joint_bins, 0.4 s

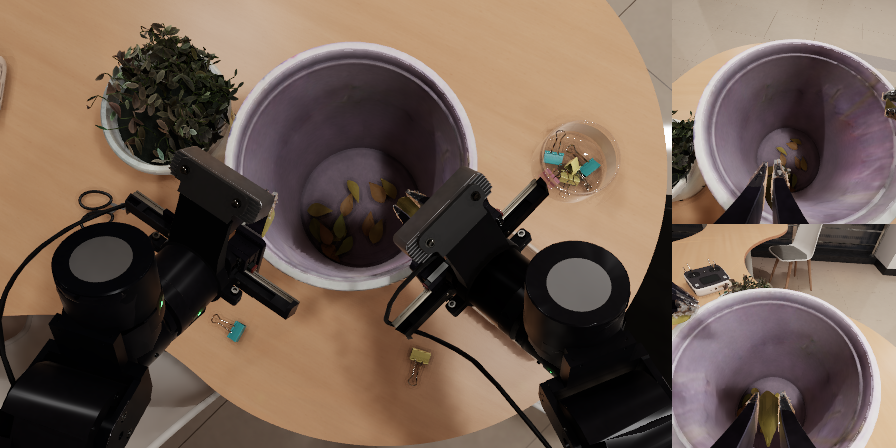R joints 24 123 130 -34 -21 -12, 543 -8 305, 61 66 -44, 73 -68 1, 15. L joints -15 120 135 -51 15 11, 543 129 313, 68 -43 -59, -52 -85 1, 5. Camera 452 13 857, 13 9 -99, 4 -100 -8

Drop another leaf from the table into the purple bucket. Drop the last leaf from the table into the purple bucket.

128 135 132 137 131 134 0 127 139 143 127 130 129 0
